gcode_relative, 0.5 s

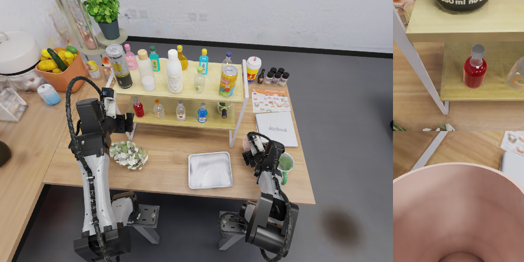R 305 -266 90, 80 9 -59, 34 -88 33, 83. L 270 277 313, 84 2 -54, 1 -100 -1, 93. Camera -193 -22 932, 56 2 -83, 7 -100 3

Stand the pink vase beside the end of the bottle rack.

T1 G91 G1 X49.5 Y-3.5 Z-9.4 A14.9 B-7.3 C-8.5 S72.6
